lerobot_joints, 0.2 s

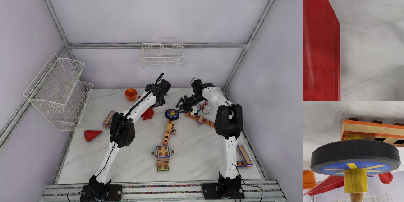R joints 8 132 115 -66 -45 107, 449 -121 114, -3 72 -69, -99 7 11, 48. L joints -36 138 136 -66 -19 -49, 481 26 134, 48 6 -88, 26 -96 8, 29. Camera -127 62 878, 65 -1 -76, -2 -100 0
{"right_j1.pos": 7.7, "right_j2.pos": 131.9, "right_j3.pos": 114.5, "right_j4.pos": -66.0, "right_j5.pos": -45.4, "right_j6.pos": 107.2, "right_grip.pos": 51, "left_j1.pos": -35.5, "left_j2.pos": 138.1, "left_j3.pos": 135.9, "left_j4.pos": -65.9, "left_j5.pos": -18.9, "left_j6.pos": -48.8, "left_grip.pos": 31}

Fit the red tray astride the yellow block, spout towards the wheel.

{"right_j1.pos": 7.3, "right_j2.pos": 131.4, "right_j3.pos": 116.0, "right_j4.pos": -67.1, "right_j5.pos": -46.2, "right_j6.pos": 106.7, "right_grip.pos": 51, "left_j1.pos": -35.4, "left_j2.pos": 139.5, "left_j3.pos": 135.8, "left_j4.pos": -66.6, "left_j5.pos": -22.5, "left_j6.pos": -47.7, "left_grip.pos": 30}
